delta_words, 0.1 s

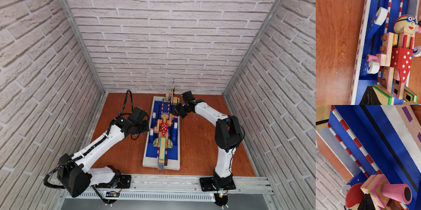R 120 773 544, -56 79 25, 52 57 -63, 0. L -74 702 384, 28 86 43, 94 -34 7, 0. Camera 890, 1 78 63, 100 -1 0

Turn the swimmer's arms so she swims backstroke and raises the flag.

R right 1 down 25 near 8 tipnear 6 ccw 4 tipright 2 L right 0 tipaway 0
